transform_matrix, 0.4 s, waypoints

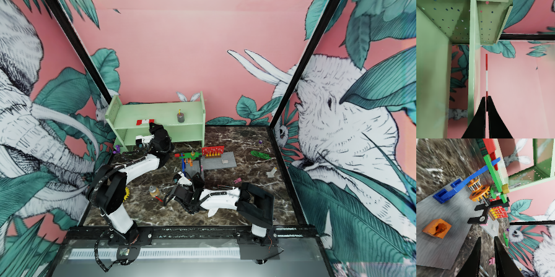R 263 -6 119, 92 -9 -39, 31 -46 83, 19. L 471 236 296, 80 59 4, -5 0 100, 2. Camera -106 -46 891, 63 -2 -77, -1 -100 2
right matrix: 0.249 0.308 0.918 0.263 0.884 -0.460 -0.086 -0.006 0.395 0.833 -0.387 0.119; gripper: 0.019
left matrix: -0.592 -0.047 0.805 0.471 0.806 -0.004 0.593 0.236 -0.025 0.999 0.040 0.296; gripper: 0.002

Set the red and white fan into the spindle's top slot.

right matrix: 0.250 0.308 0.918 0.263 0.884 -0.460 -0.086 -0.006 0.396 0.833 -0.387 0.119
left matrix: -0.615 -0.043 0.788 0.467 0.789 -0.024 0.614 0.236 -0.007 0.999 0.049 0.303; gripper: 0.000
